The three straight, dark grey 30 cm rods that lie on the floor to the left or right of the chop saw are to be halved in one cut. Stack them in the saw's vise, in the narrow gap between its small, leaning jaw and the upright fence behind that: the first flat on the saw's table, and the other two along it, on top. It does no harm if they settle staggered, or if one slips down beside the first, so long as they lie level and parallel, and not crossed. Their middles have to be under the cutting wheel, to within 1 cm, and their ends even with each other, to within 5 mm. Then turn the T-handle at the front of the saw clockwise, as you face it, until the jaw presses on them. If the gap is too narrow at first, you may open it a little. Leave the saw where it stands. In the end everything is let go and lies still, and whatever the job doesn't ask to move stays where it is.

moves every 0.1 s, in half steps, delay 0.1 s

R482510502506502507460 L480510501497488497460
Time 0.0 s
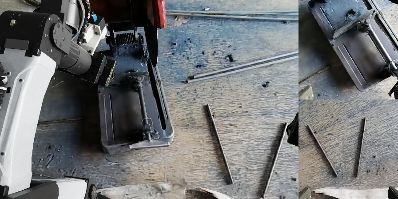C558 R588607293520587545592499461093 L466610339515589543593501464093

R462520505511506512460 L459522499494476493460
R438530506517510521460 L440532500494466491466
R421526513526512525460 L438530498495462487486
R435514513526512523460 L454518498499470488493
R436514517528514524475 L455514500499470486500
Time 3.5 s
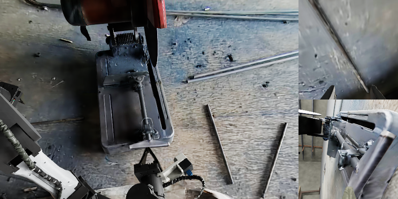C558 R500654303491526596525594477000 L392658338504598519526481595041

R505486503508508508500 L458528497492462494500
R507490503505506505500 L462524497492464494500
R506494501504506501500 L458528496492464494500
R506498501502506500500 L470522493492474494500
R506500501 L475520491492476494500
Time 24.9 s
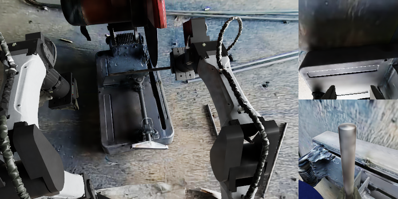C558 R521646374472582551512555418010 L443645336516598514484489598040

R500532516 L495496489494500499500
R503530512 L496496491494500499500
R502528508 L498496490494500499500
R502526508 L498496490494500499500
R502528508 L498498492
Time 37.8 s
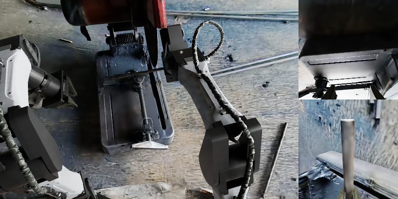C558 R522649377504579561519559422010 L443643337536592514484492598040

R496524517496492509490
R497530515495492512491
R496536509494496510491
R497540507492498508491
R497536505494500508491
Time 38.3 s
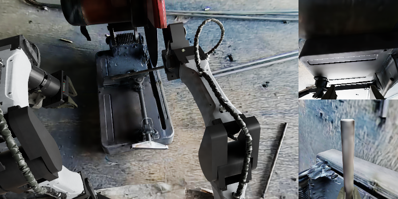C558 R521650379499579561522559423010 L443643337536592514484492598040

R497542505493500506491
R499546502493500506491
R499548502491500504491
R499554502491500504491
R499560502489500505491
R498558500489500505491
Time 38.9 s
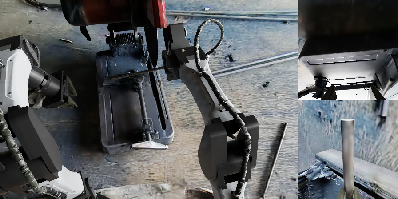C558 R521651380498580560521559422010 L443643337536592514484492598040

R498556500488500503491
R500554498490500502490
R500552498490500502491
R499550496490500502491
R499550496490500502491
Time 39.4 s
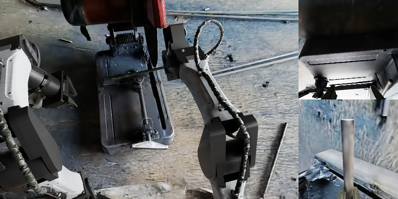C558 R521652380498580560521559422010 L443643337536592514484492598040

R499552496490500502491
R499550496490500502491
R499544494490502502490
R500542492490502500490
R500540492490500500490
R500538492489500498490
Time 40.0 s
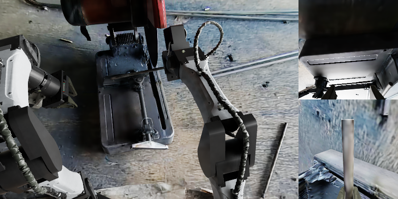C558 R521653381497580560520559422010 L443643338536592514484492598040

R500536490489500498490
R500536490491500498490
R500536490491500498490
R500536490491500498490
R500534490489500498490
R500534490489500498490
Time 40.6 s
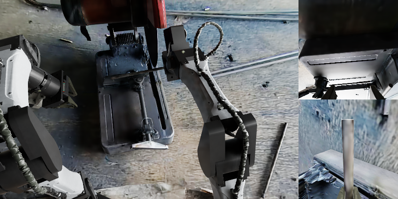C558 R521654381497580560519559422010 L443643337536592514484492598040

R499534488489500498490
R500532490491498498490
R499530488491498498490
R501530487491498496490
R501530487491498496490
R501530487489498496490
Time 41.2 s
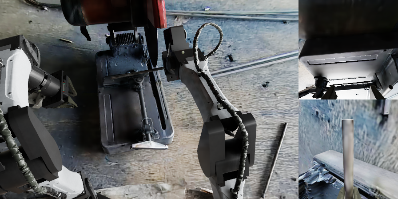C558 R521654382497580560519560422010 L443643337536592514484492598040

R501528487489498496490
R501528487491498496490
R501528487491498496490
R501528485489498496490
R501526485489498496490
R501526485489498496490
R501526485489498496490
R501526485489498496490
R501526485489498496490
R501526485489498496490
R501526485489498496490
R502516483491498498490
R502506481491498498490
R501496479491498498490
R503486477491498498490
R502476475493498497490
R502468473494498499490
R502468475493498497490
R502468475493498497490
R502468475493498497490
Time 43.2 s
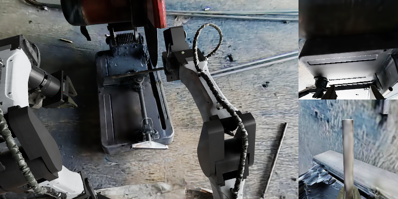C558 R521655381497580559518559421010 L443643337536592514484492598040

R499464480
R495456487
R495456487
R495458489
R496466493
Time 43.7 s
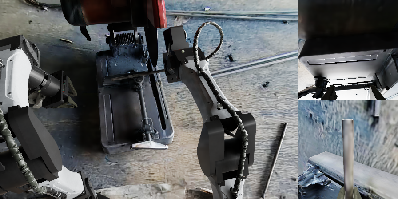C558 R522655379499583556518556419010 L443643337536592514484492598040

R497470495
R496470499505496503490
R496468501507498504490
R495468503507498504490
R495472503507498503490
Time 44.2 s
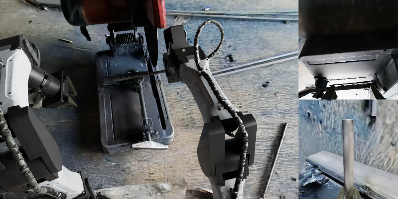C558 R522654378498583555519555419010 L443643337536592514484492598040

R497482503
R499494502
hold
R499504502
R500504502
R500504502
R500504502
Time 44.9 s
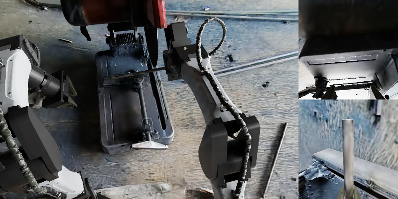C558 R522651378497582557519557420010 L443643338536592514484492598040

R500504500
R500506500
R500506500
R502506500
R503512497497506497490
R503518495495510495490
R505520495494514493490
R506526492492518492490
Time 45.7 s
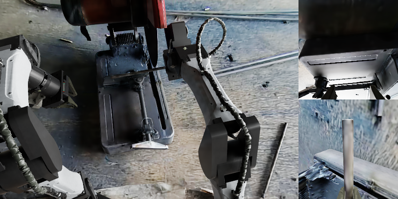C558 R522651379499581558519557420010 L443643338536592514484492598040

R506532490489520490490
R506534492489520490490
R507540494490516492490
R509550494488512493490
R511552493486510493490
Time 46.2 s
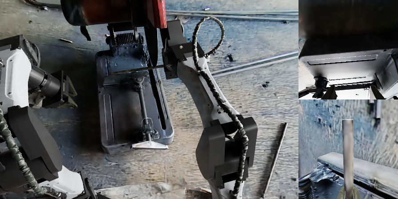C558 R522648378504581559515558420010 L443643338536592514484492598040

R509552494486508495490
R507550496488506495490
R505542495489506496490
R503524495493504497490
R501506498
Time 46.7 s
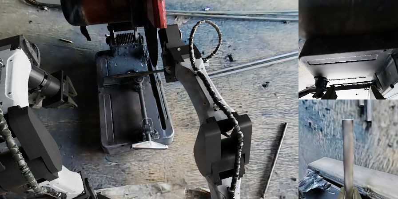C558 R523655378508584554513553416010 L443643338536592514484492598040

R500494500
R498494500
R498494500
R498496500
hold
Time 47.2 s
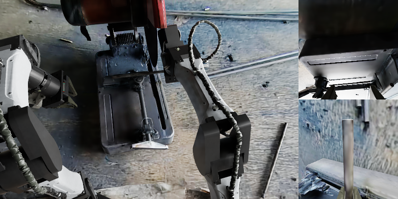C558 R523655377509584553513552416010 L443643338536592514484492598040

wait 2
R499506504
R499510506
R499516506
R500520508498498499490
R498524509
R500526508
R501526504496500499490
R499522504
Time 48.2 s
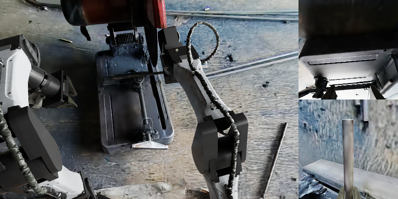C558 R523657378509585552513551415010 L443643338536592514484492598040

R499518504
R500514502
R500508502
R500506502
R500506502
R500506502
R500506502
R500506502
R500506502
R500506502
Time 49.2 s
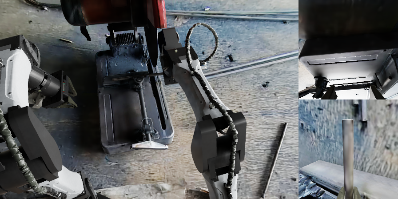C558 R523659378509585552513550415010 L443643338536592514484492598040

R500506502
R500506500
hold
hold
hold
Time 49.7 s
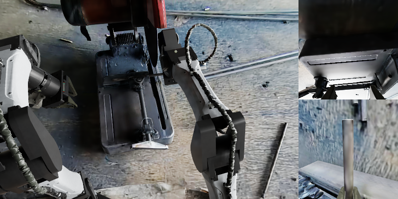C558 R523660378509585551513550414010 L443643338536592514484492598040

hold
R500508500498500499490
R500520500
R500530500496500499490
R500532502493500497490
R500530502
R500526502
R500516502
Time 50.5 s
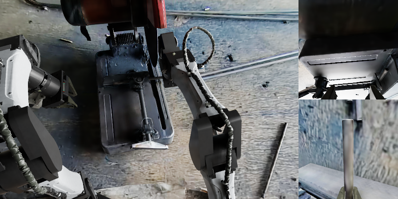C558 R523666378510587548514547413010 L443643338536592514484492598040

R501506504500500500490
R500506502
R500510502
R500514502498500499490
R500516502
R500516502
R500506502
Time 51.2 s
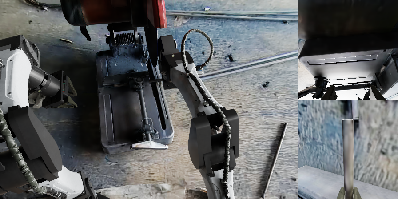C558 R523669378511588547514546412010 L443643338536592514484492598040

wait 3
R499504502
R497506503
R497504503500500500514
R497504503500500500512
R497506503500500500511
R499510496
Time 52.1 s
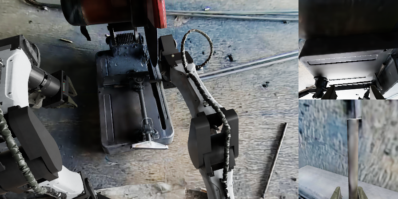C558 R522669380510587549514547413021 L443643338536592514484492598040

R499510494
R499510494
R502500491496500499514
R505490488496500499514
R512480483496500499508
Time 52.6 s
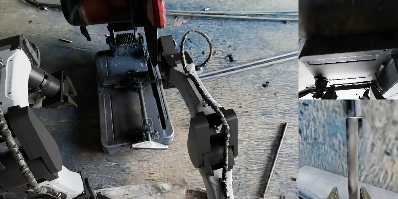C558 R522669380510587548514547413031 L443643338536592514484492598040

R517470477
R538446468493490497500
R556422458490480494500
R562414450488466493505
R564414450488456491505
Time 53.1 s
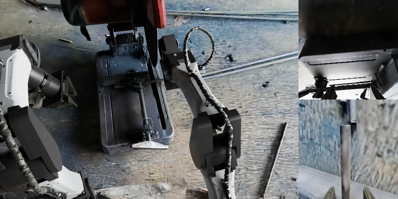C558 R526667377510589545519543412036 L443643338536592514484492598040

R550440449485448489500
R533466447481442490500
R524482445479440489500
R522484444479438489500
R526476445481440490500
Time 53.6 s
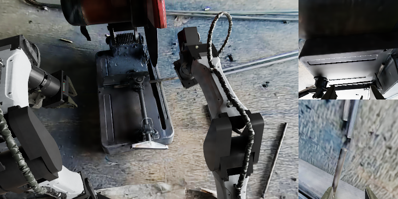C558 R535661372504592540545534417039 L443643338536592514484492598040

R528470446481440490500
R531468448483440490500
R531468448484440492500
R529468450486440491500
R531468449486440493500
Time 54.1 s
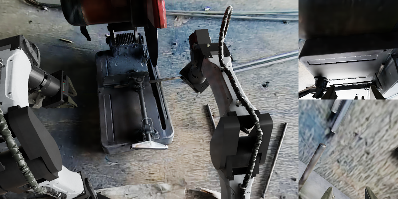C558 R542663364500596527574518435039 L443643338536592514484492598040

R533472449486440493500
R535476449486440493500
R537482446486440493500
R538488444484440492500
R539496437482440492500
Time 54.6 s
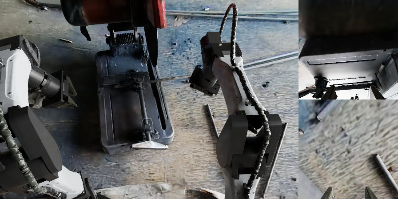C558 R549665359499599517592508462039 L443643338536592514484492598040

R541498437482440492500
R541500437484444493500
R541494445486450493500
R534486453490456494500
R523476468495468497500
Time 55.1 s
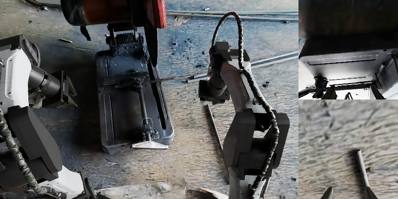C558 R556671351500600507599501489039 L443643338536592514484492598040

R517478467495474497500
R515476470498478499500
R517478467496480499500
R520478471498482499500
R519476475498482499500
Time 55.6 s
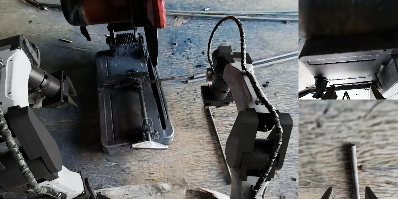C558 R559673348502600503600498503039 L443643338536592514484492598040

R518478473498482499500
R516478474498484499500
R511476477498488500500
R508472482500492502500
R505468485
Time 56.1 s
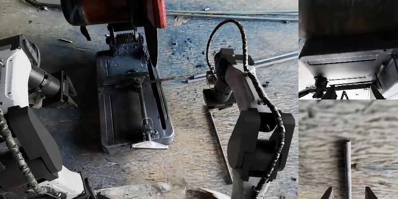C558 R561674346504600501599496512039 L443643338536592514484492598040

R505468485
R505468485
R505468485
R503472485
R499484488
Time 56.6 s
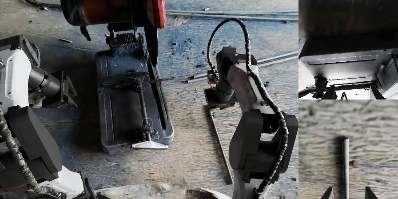C558 R563671346504600502599496513039 L443643338536592514484492598040

R495498487
R494508491
R494508493
R496506499
R496506501
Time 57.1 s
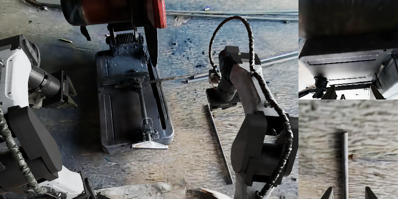C558 R563669344503600502599496513039 L443643338536592514484492598040

R498506500
R498506500
R498504500
R498504500
R500504500
R500504500
R500504500
R500504500
R500504500
R500504500
R502520489494502499500
R501536477490504500500
R501550471486504501500
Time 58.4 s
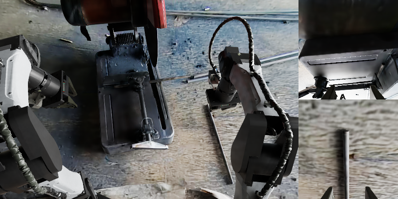C558 R562671343503600499599497513039 L443643338536592514484492598040

R502552475486504501500
R503544485490504500500
R504532493494504499500
R505532495494504499500
R504530501
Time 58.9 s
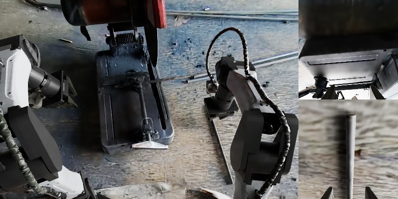C558 R562678338502600492599499514039 L443643338536592514484492598040

R504532501496504499500
R504532499494504499500
R504526499494504499500
R504524501
R505522503
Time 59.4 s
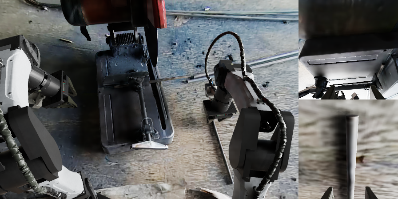C558 R562682338502599489599500513039 L443643338536592514484492598040

R505520503498502499500
R505516505
R505514503
R505512503
R505508505
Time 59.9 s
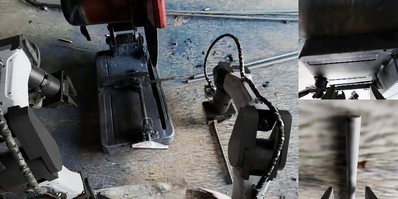C558 R562684338502599488599500513039 L443643338536592514484492598040

R505508505
R505508505
R505506505
R505502505
R503496505
R503494505
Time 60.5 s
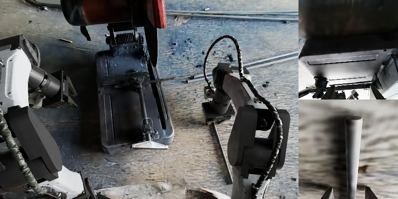C558 R562685338502599487599500513039 L443643338536592514484492598040

R503496503
hold
hold
hold
hold
R500500500500500500460
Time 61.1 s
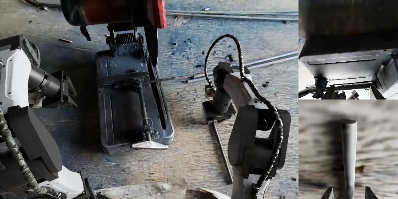C558 R562685338502599488599500512039 L443643338536592514484492598040

R500500500500500500460
R500500500500500500483
R498500500499500502491
R498500500499500502491
R498500500500500502491
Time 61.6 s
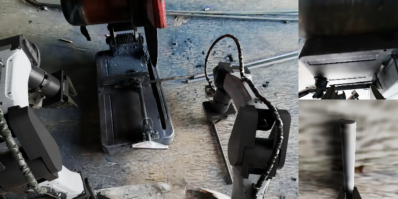C558 R562685338502599488599500512010 L443643338536592514484492598040

R500488498
R500478498504500499490
R500450498510502500490
R498422499516502500490
R489396488514516507490
R481376480511530512490
R471376472504540518490
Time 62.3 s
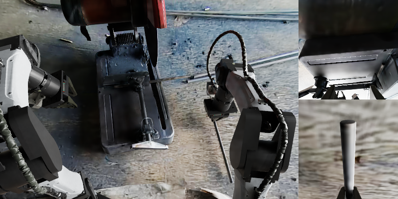C558 R562679339501600492600500509010 L443643338536592514484492598040

R466384467497546521490
R460392468495550524490
R456394469496552526490
R452398472498554525490
R452398478500554527490
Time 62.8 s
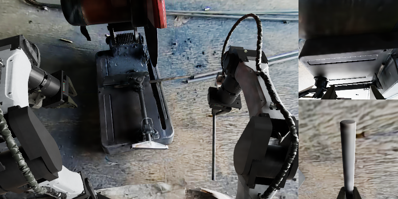C558 R557662337487599494597511478010 L443643338536592514484492598040

R450402489502554526490
R448408496504554526490
R446414505506554525490
R443418509508554525490
R443422520512554524490
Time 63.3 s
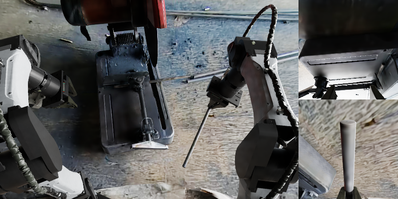C558 R552653339476597500585521451010 L443643338536592514484492598040

R437426529516554523490
R434430542520552524490
R434436551522552524490
R435448556524554523490
R434456561523554521490
